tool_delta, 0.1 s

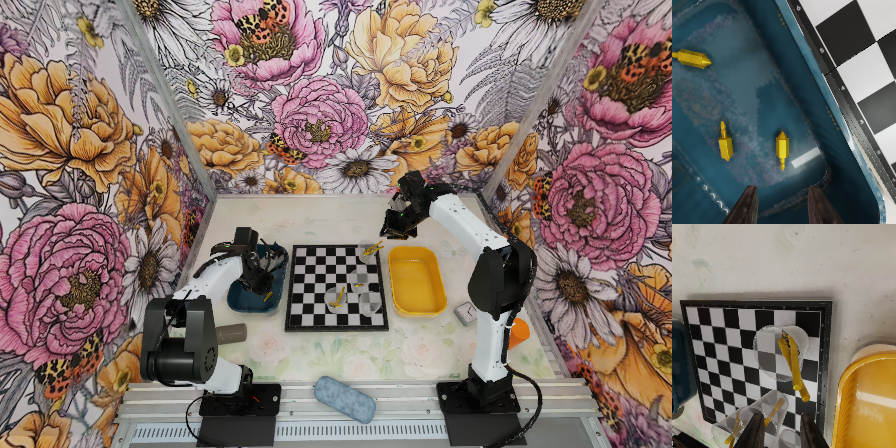R 161 717 552, -43 89 17, 90 43 0, 24. L -214 800 416, 13 97 21, 84 0 -54, 32. Camera 879, 0 77 64, 100 -1 0

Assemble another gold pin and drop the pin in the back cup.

R463480493489509515501 L500500500500500500501
